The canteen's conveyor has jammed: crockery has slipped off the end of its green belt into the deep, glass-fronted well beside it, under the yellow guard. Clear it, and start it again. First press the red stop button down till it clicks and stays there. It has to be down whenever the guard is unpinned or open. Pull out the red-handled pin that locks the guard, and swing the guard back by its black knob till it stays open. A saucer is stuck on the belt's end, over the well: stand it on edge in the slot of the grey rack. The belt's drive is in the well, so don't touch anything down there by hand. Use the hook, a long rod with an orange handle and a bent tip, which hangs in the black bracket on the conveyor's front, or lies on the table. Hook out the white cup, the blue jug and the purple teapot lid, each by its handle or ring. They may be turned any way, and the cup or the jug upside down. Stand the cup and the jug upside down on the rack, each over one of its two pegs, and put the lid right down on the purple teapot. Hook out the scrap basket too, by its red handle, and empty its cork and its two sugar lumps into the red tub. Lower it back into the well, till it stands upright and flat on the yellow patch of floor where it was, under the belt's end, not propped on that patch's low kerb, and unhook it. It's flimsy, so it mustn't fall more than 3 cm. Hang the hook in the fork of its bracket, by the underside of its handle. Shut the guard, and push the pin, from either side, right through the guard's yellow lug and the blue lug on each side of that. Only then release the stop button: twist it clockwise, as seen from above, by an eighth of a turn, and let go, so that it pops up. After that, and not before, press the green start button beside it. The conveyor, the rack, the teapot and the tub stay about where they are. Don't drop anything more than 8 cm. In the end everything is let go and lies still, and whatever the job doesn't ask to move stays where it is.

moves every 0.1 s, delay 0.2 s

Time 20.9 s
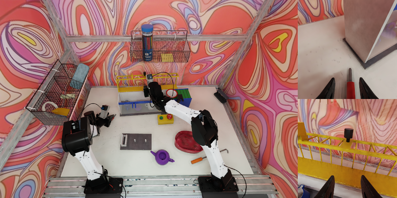C550 R499664418476525594596492527042 L436715387539546580590500456040

R518484474505493505500 L513477494496506501500
R519485476505493505505 L517480493494507501500
R522486474505492505505 L520483491491508501500
R527491468504491503500 L524477490490509502500
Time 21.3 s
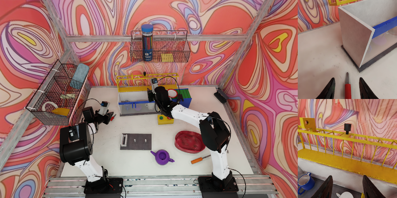C550 R505665408470525592594493533047 L438704387540548578588502453040

R520485475505492504500 L518479492492508502500
R518483475505492504505 L519480493492508503495
R519487472505491504505 L521485492489508503495
R525495466503490503500 L526481493488509504495
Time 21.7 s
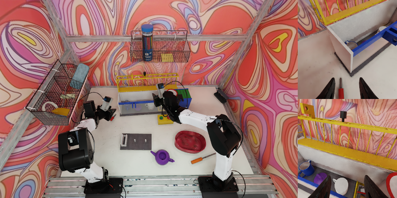C550 R513669401464527589592493539052 L444694386546552573584502446040

R519491474504492503500 L521484494491508503500
R518491475505491504505 L522488500491508504495
R519493473505490503505 L526497504490510505500
R525500467503489502500 L532497511489511506500
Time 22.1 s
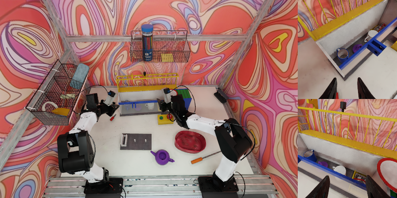C550 R521673393458529586589494545056 L452685386550557565579502438034

R519494475504491503500 L526506509489509504500
R517493476504490503506 L524513509488509505500
R518496474504489503506 L525516511487510506500
R526503470503488501500 L530512518487511507500
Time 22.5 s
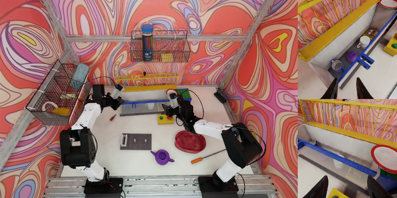C550 R529677386453531583586495551060 L461678391554561559572504430031

R519499475503490502500 L526512512490509505500
R517499476504489502506 L513516502491506504500
R518501475504487501506 L501520495491502502500
R526508471503486500500 L496519497493500502500
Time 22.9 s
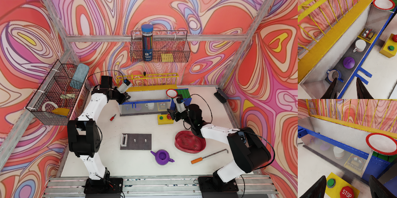C550 R538681380446532578581496558066 L471676397556567548563503423031

R519503476503489501500 L496517500495500501500
R516503474503487501506 L496516502496500501500
R517504473503486501506 L497515502496500501500
R521508470503486500500 L497513502496500500500
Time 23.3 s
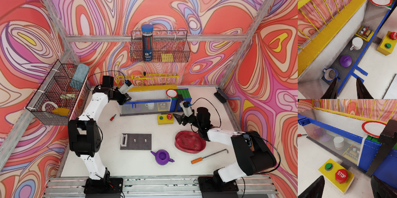C550 R547686375442534574578497563071 L472677395556569546563501422031

R517506475503488500500 L497508501
R510505475503487500506 L498501501
R508503477502488500506 L500497501
R509506477501490500500 L501497501
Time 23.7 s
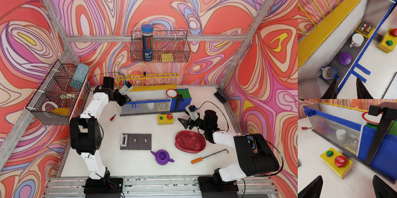C550 R555690370436535568572497569076 L471682395555572542563498422031

R507507477500491500500 L501498500
R505506478500491500500
R503504481500492500500
R503504482500493501500
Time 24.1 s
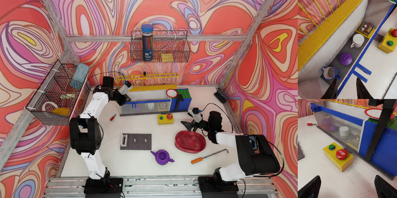C550 R560692366431534563566496575082 L471681396555572543563499422031

R502504483499494501500
R502505483499495501500
R502506483499495500500
R500505484499495501500
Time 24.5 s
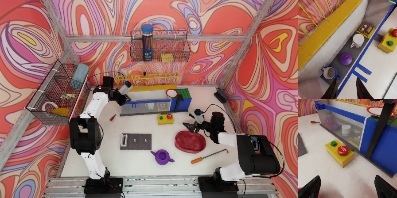C550 R562693364428534561563495577082 L471681396555572543563499422031

R499504486498496501500
R497503488498497501500
R496503488498497501500
R497502489
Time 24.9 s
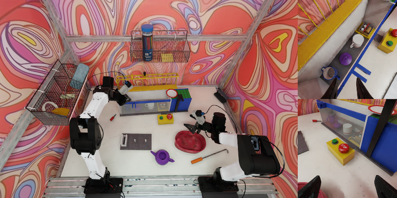C550 R563694363427534559562495579082 L471681396555571543563498422031

R497501490
R497500491
R498499495
R499499497
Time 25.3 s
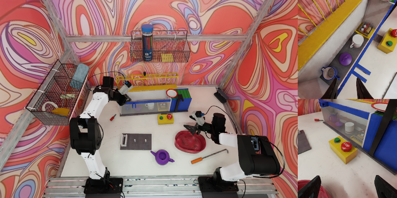C550 R563695361426535558561496580082 L471681396556571543563498422031

hold
hold
hold
hold
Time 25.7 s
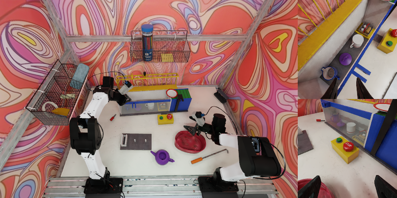C550 R562695360425534557560497580082 L471681396556571543563498422031

L510496497505505504500
L520492494510510507500
L528487491515514510500
L533483489519516512500
L531478489521516513500
L528475492523516513500
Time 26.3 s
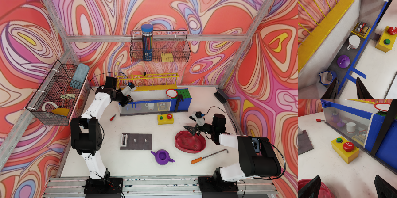C550 R562695360425534557560497580082 L477681394557571541555505416031

L526476494523515513495
L526479493522515513495
L527480492522515514500
L527480492522515514500
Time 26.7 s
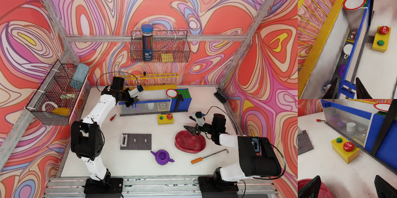C550 R562695360425534557560497580082 L487675391557569544537526411028

L527479492522515513500
L526478493522515513500
L526477493523515513500
L527474493523515512500
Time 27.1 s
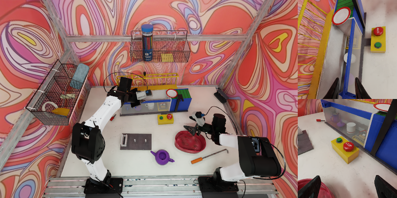C550 R562695360425534557560497580082 L496671388558568545519542411027

L528470494524515511500
L528467496525514511500
L528469501526514510500
L529474505526514510500
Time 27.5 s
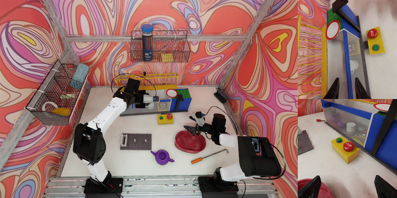C550 R562695360425534557560497580082 L507669384558568545495558419027

L528488515525513510500
L528502525523512509500
L523512528519509508500
L522521531517508507500
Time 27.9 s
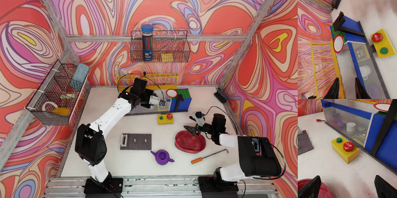C550 R562695360425534557560497580082 L515664384560563548479571433027

L522519531517508506500
L524515532517508505500
L521508526515506503500
L519504523514505503500
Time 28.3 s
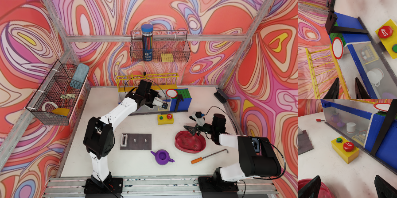C550 R562695360425534557560497580082 L521672391561562549466577445027

L516501520513504502500
L516501520512504502500
L514504517510503502500
L513504515509502502500
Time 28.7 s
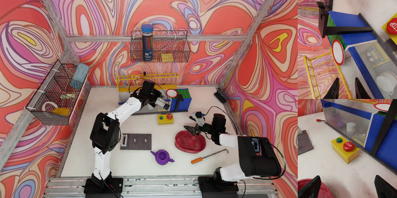C550 R562695360425534557560497580082 L526677397562560551459580456027

L512502512508502501500
L511500511507501500500
L510499511507501500500
L510500511506501500500
